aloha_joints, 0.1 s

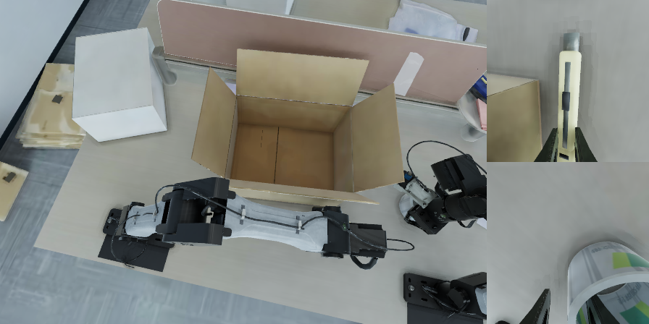R joints 26 75 40 -52 -2 -23, 179 -307 39, 4 6 -100, 75 -66 -1, 39. L joints -84 130 105 -53 -20 3, 108 -73 38, 35 -14 -92, -93 -12 -34, 18. Camera -36 107 749, 35 8 -93, 21 -98 0
[-1.460, 2.266, 1.825, -0.934, -0.341, 0.044, 0.20, 0.447, 1.306, 0.706, -0.911, -0.035, -0.394, 0.42]

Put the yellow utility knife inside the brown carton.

[-1.474, 2.206, 1.860, -0.968, -0.349, 0.023, 0.00, 0.447, 1.306, 0.706, -0.911, -0.035, -0.394, 0.43]
